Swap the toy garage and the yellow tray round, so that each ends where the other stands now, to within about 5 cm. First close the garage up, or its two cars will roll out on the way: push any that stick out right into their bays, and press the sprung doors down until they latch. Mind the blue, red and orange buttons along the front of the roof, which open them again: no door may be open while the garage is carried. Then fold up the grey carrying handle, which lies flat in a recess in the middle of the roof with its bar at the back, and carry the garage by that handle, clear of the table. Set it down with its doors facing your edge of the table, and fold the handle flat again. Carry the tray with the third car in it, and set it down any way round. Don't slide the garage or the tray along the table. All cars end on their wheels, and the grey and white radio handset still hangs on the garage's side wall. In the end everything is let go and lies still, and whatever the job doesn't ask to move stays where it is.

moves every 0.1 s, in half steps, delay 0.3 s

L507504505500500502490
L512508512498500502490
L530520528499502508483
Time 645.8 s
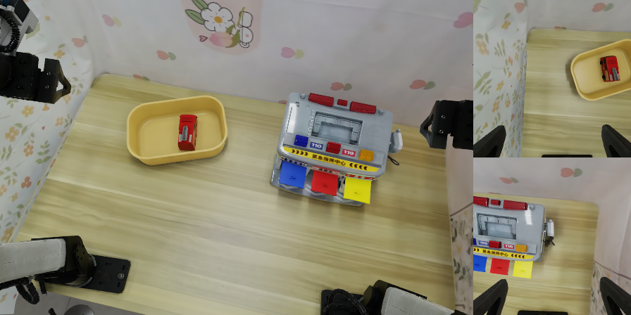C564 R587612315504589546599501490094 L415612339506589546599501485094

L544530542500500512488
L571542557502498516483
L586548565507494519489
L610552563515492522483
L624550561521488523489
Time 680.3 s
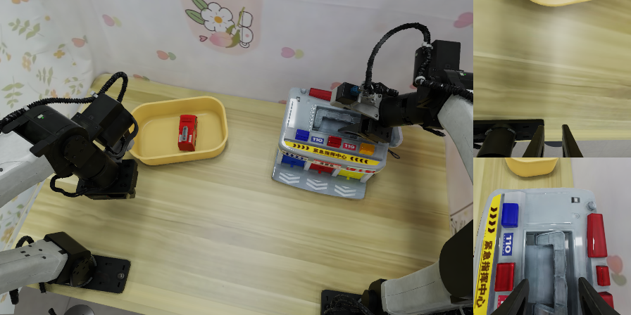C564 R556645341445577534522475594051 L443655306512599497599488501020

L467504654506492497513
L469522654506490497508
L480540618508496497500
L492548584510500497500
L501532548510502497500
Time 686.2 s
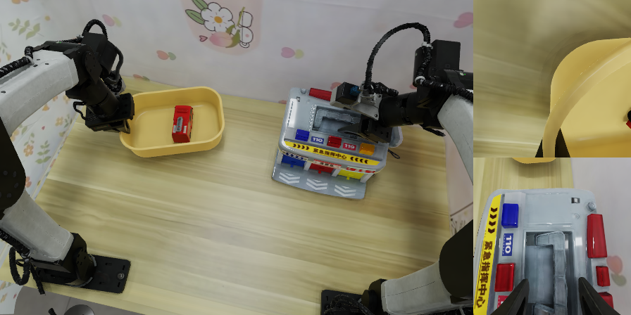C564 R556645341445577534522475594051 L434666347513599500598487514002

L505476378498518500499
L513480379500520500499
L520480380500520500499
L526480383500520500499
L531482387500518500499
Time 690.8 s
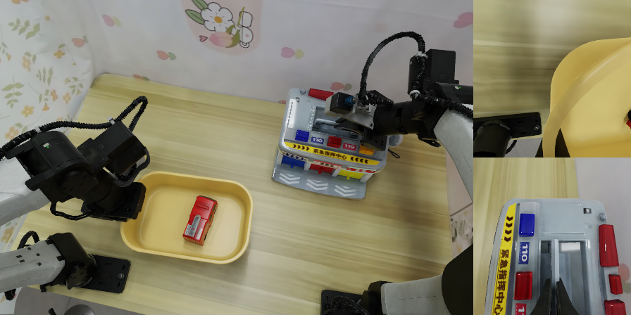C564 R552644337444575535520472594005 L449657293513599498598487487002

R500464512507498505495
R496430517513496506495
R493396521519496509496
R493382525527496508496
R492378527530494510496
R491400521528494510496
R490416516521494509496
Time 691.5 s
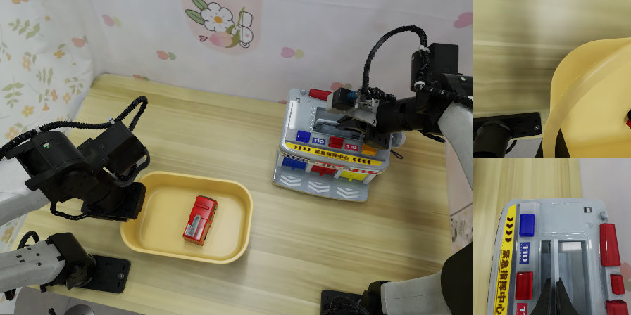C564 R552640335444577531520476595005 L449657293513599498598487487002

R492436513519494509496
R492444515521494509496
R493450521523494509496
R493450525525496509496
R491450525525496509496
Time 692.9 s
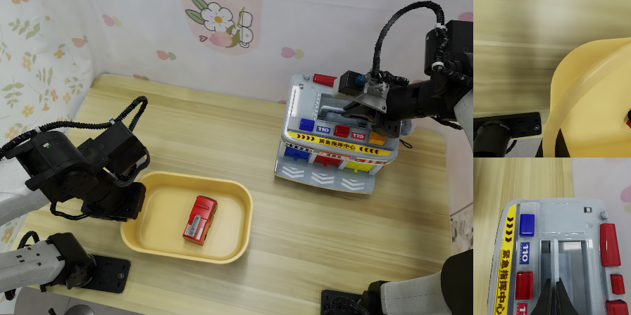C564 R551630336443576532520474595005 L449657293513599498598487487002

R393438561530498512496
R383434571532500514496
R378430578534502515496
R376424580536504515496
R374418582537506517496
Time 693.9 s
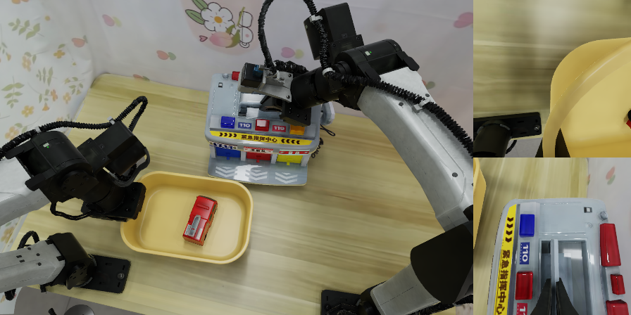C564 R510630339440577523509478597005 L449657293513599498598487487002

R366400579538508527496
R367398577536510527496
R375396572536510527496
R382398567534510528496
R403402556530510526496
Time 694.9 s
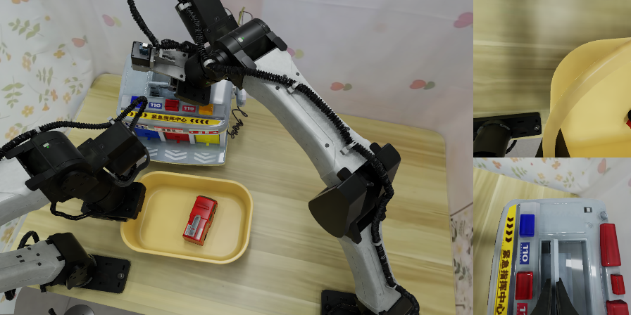C564 R466629350437574526509474596005 L449657293513599498598487487002

R478442545532508526496
R478432543536508527496
R476394546543506532496
R473366552549506536496
R482394543538506527496
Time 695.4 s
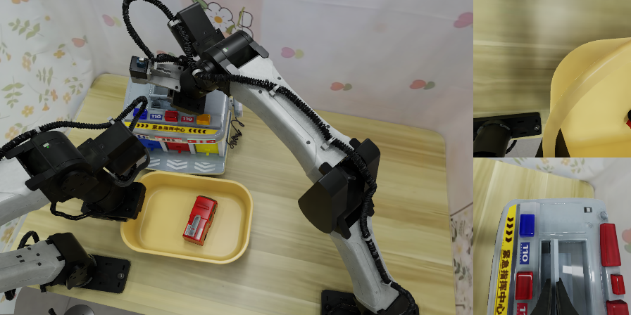C564 R464641349443579521509481598005 L449657293513599498598487487002

R491424534529508520496
R501466524519508507496
R512508516508508497496
R510500517508508497514
R510492517508508497514
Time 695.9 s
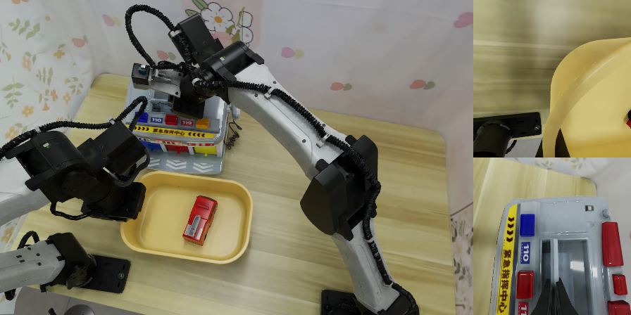C564 R463645351441578523510479597005 L449657293513599498598487487002

R519472507508508497515
R528454498508508497505
R542434484504508499500
R553414474502508502500
R555434462498508502485
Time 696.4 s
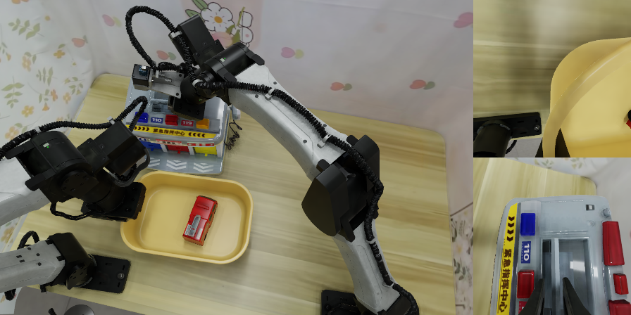C564 R464645350442578523510479597020 L449657293513599498598487487002

R550470455490506503485
R538522466486506502487
R522550485484508502500
R510548511492508503500
R504532530501508508500
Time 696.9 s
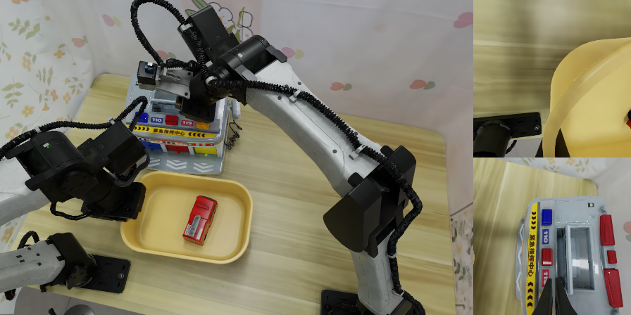C564 R470636341442579520510482598002 L449657293513599498598487487002

R503510548507508509500
R505508554507508507500
R505506548505508505500
R500508540505506505500
R498512531505504503500
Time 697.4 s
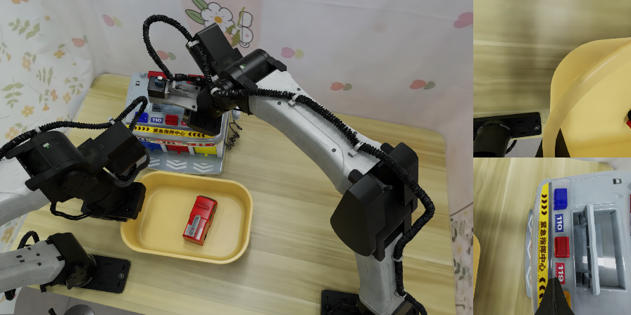C564 R473643340443581515510489599000 L449657293513599498598487487002

R498516527
R498516527
R498516529
R498516529
R498516527
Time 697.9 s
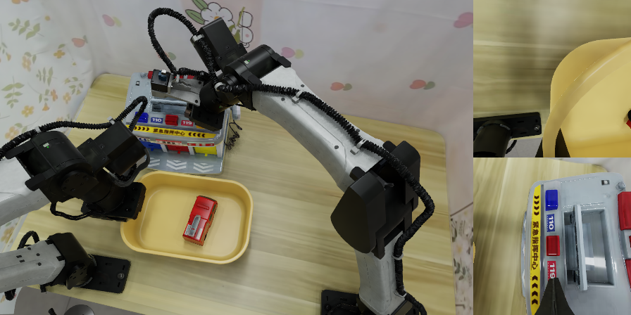C564 R473642342442580516512489599000 L449657293513599498598487487002

R498516529
R498516527
R498516527
R498516529
R498516529
R498516527
R498516529
R498516529
R498516527
R498516527
R498516529
R498516527
R498516527
R498516529
R498516527
R498516527
R498516529
R494528541504498501500
R491540554504492501500
R495538565504494501500
R505534564
R510524555
R511518547
R510528541
R511542537
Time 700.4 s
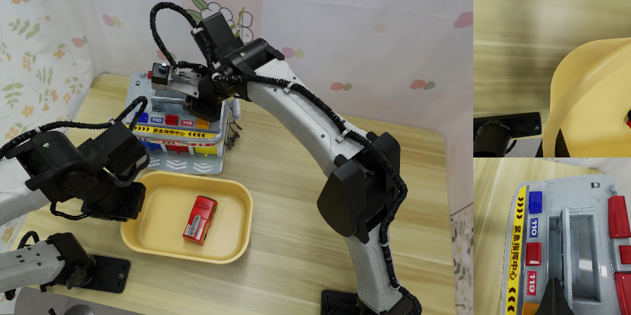C564 R471645349440578515509487599000 L449657293513599498598487487002

R513554535
R513558537501502494500
R513560535503502495500
R509562533508502497500
R506546529510502497500
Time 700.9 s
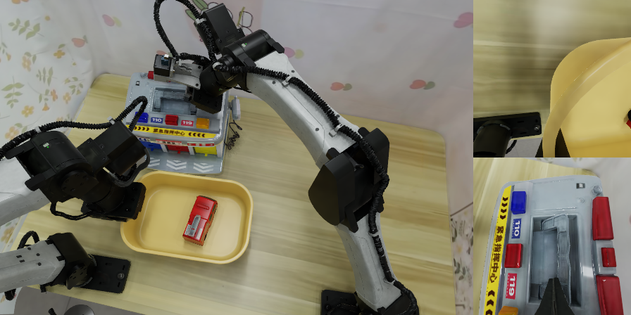C564 R472646354439578515508487599000 L449657293513599498598487487002

R510524525509504495500
R517484520517506490500
R516448516523508489500
R517420504531508490500
R518396496535508491500
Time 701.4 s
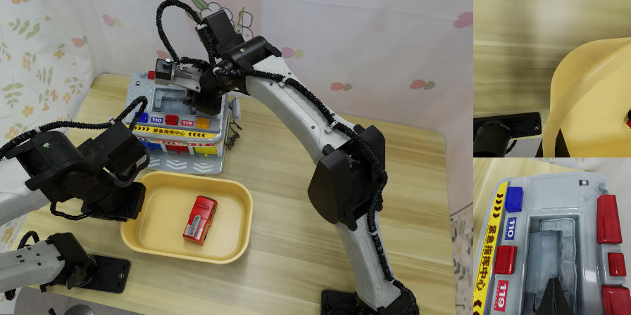C564 R470649355437576515506486599000 L449657293513599498598487487002

R513410492531506494500
R512438496523506495500
R515476508513506494500
R518504516507508493500
R518508516507508493500
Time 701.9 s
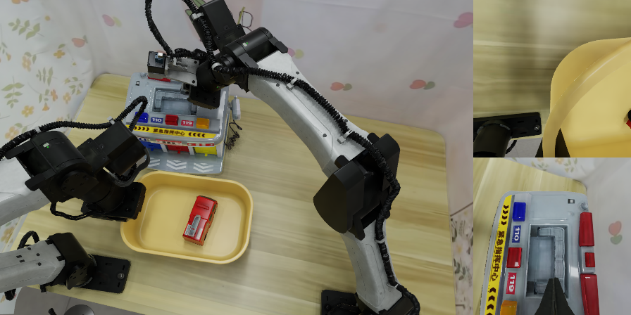C564 R471637353439575525507474596000 L449657293513599498598487487002

R516506514507506493500
R514504514507506495500
R514500516507506495500
R514500516507506495500
R514498516507506495500
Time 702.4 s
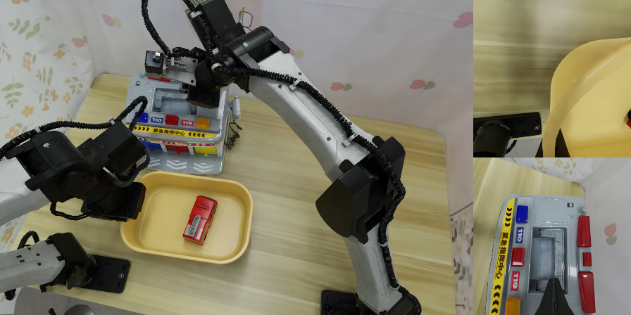C564 R471636353440576526507472596000 L449657293513599498598487487002

R512498516507506495500
R512498516508506497500
R512498516510506497500
R512498516510506497500
R510498517510506497500
R511492519510506497500
R511490519510506499500
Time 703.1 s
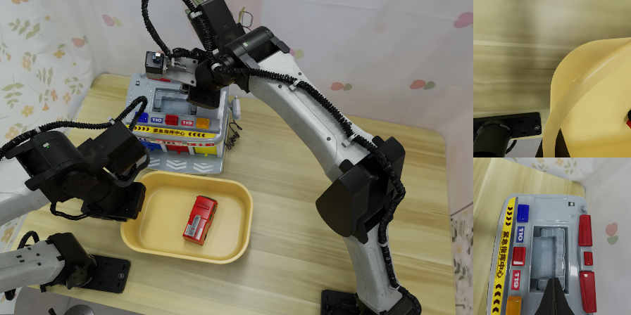C564 R471636352440576525506473596000 L449657293513599498598487487002

R511490521510506499500
R511490519510506499500
R511490519510506499500
R511490519510506499500
R511490519510506499500
R508490517510506499500
R508490517510504499500
R506490513508504499500
R504490512508504501500
R504490512508502501500
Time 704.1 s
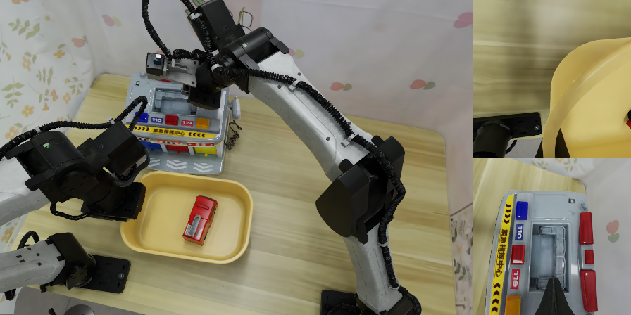C564 R471637353442577526507473596000 L449657293513599498598487487002

R504488512508502501500
R504486512508502501500
R504486512508502501500
R507476507506508501500
R513468504505512503500
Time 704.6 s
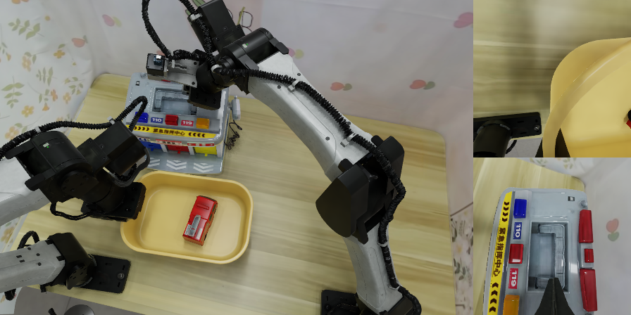C564 R472638353442577527507472596000 L449657293513599498598487487002

R535446493503526504500 L510500497
R556426484497538506500 L519502493500498500499
R593414471493554509500 L549504487500494500499
R620412463491566509500 L572506484500488500499
R648432461487574508500 L605510487500480500499
R659444466485578508500 L626512492502472500499
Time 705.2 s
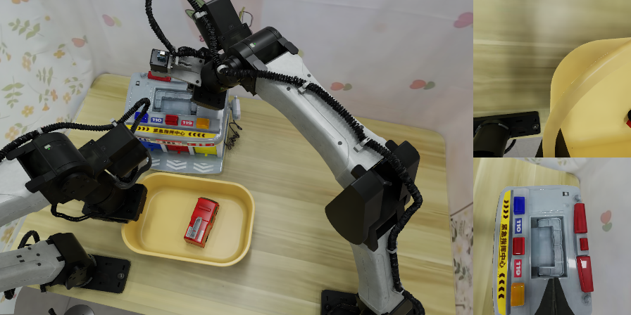C564 R476632351445577532516472595000 L450657292513599497598487485002

R663466465481580509514 L640512503506468497499
R664482463479580507506 L645512508505464495499
R664490459479580507507 L644512520507464495499
R665492455478580505500 L643514526505466495499
R667494452478580505512 L639516539506468497499
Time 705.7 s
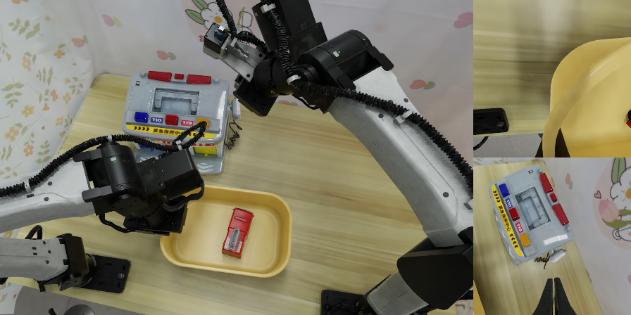C564 R503617341456577547553481582005 L470658287510599495599489490002

R669498450478578505509 L632518546506470497499
R670504446477578505513 L621518560506472499499
R668508444475576506509 L613520569506474501499
R665512441475576506513 L599522587506480503499
R663514439475574506509 L581526602505484505499
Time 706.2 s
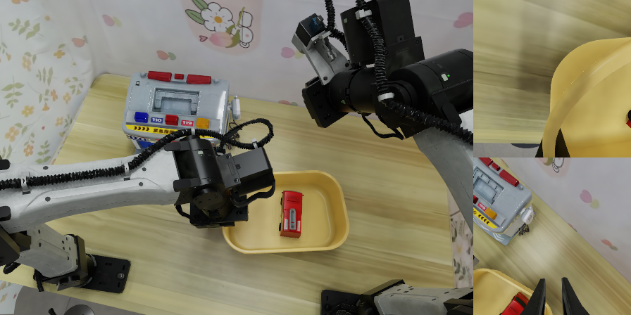C564 R534612332475580555586492551019 L498659292513599498599487507002

R659516435477566505513 L557530617503488510499
R655514436478558505509 L543532623502494512499
R629512442482542504514 L528534611502500514499
R604510449486526504509 L515534595500504514499
R564504465492508503513 L499534563498506514499
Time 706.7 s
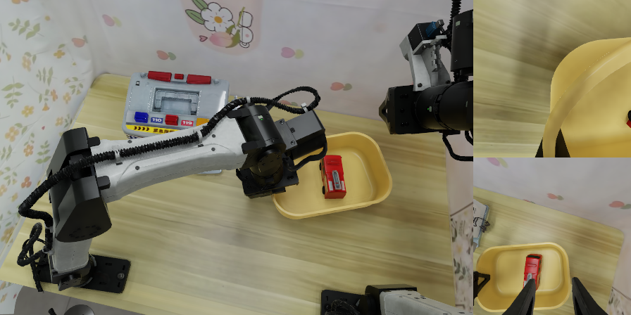C564 R567611323498585552600499506040 L521659310518598502597482518002

R539500474496498503509 L492534542496506515499
R514496486498492502505 L484552516496506515499
R503494494500492502500 L487572506496506513499
R497494496500494502500 L486584500496504513499
R498494498 L490588501497502510499
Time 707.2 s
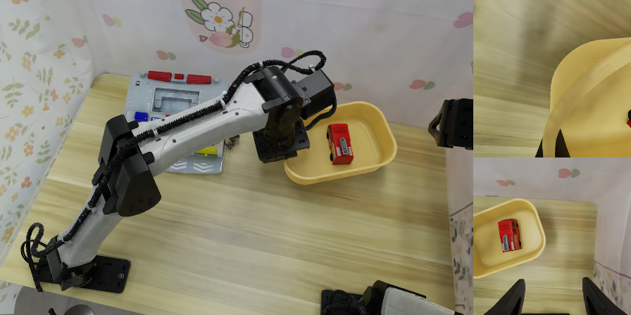C564 R587613315506589546599500487059 L526660327518598504597482519002

R500494498 L499574506
R500494498 L503564510
R500494498 L503556510
R500496500 L503552508
L499546506
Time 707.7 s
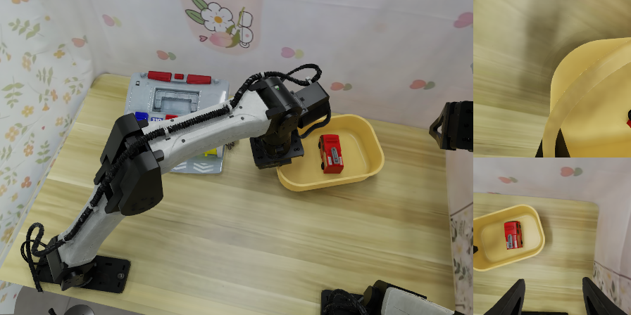C564 R587613315504589546599501490059 L524668326513599501598487518002

L497542505
L497538505501502504521
L495534505501502504521
L494534503499502506515
L488536500499502508500
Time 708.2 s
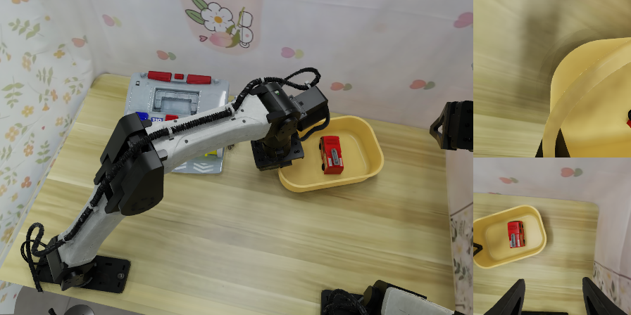C564 R587612315504589546599501490059 L525671326514599502597486518005

L486536500497502508500
L486536500497502508500
L488530500497502508520
L488524502497502508520
L488492504502502502520
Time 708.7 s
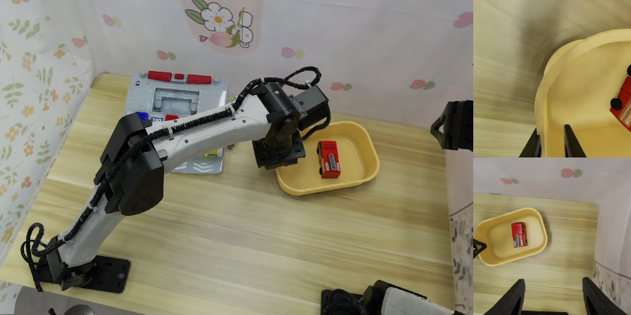C564 R587612315504588547599501490059 L526671327516599503597484518021

L491462505505502493509
L482430502513500480505
L476398501521500465500
L459382494528500454500
L459380494533500445500
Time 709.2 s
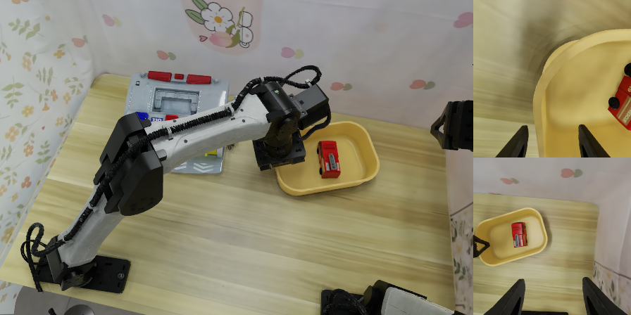C564 R587612315504588547599501490059 L526669327517598503597483517049

L460408491530500451500
L467432493524502458500
L488468504516502473500
L499496508510502486500
L510510513505502493500
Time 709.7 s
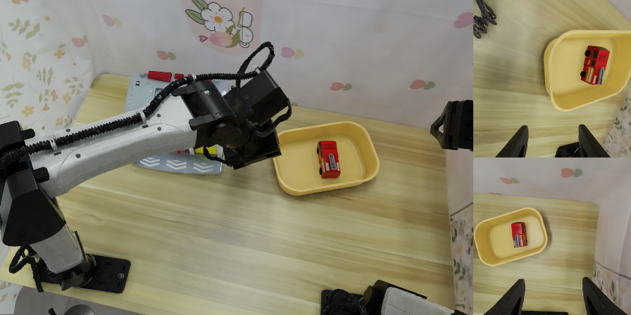C564 R587612315503589546599501490059 L514646322542589517589456513049

L505520507
L503522506
L501522504
L501522504
L499522504
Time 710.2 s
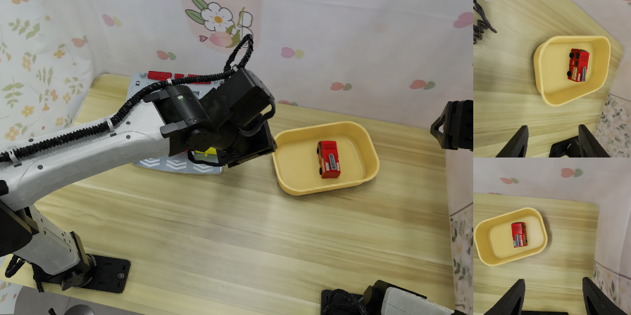C564 R587612315503589546599501490059 L514641322550584522584447511049

L499522504
L499522504
L499522504
L499522504
L501518504
L503508504
L505504503
L502504502
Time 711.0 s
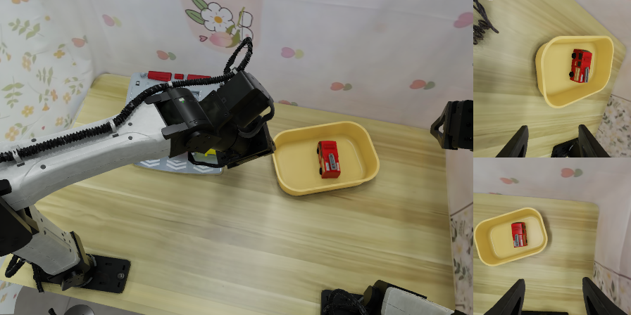C564 R587612315503589546599501490059 L513643322549584522585448510049

L500506500
L500506500
L500506500
L500506500
L500506500
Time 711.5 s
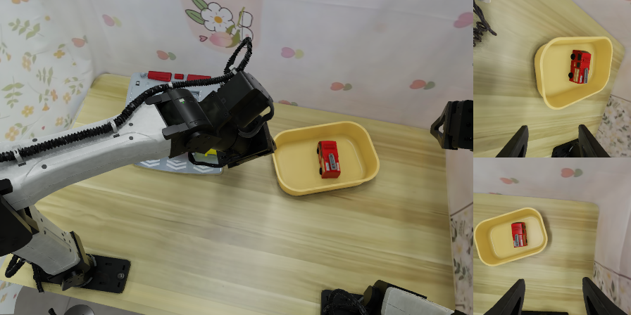C564 R587612315503589546599501490059 L514643323550584523584447510049

L500506500
L500506500
L500506500
L500506500
L500504500
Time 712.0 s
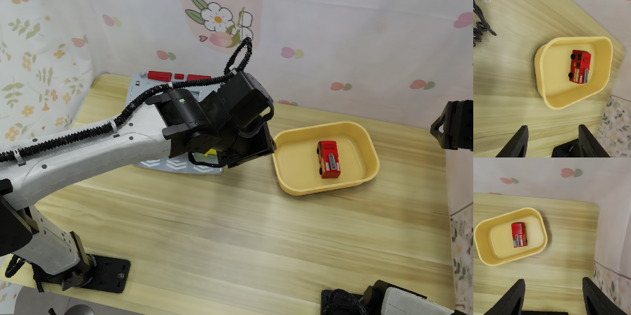C564 R587612315503589546599501490059 L514643323550584523584447510049

L500504500
hold
hold
hold
L502504498
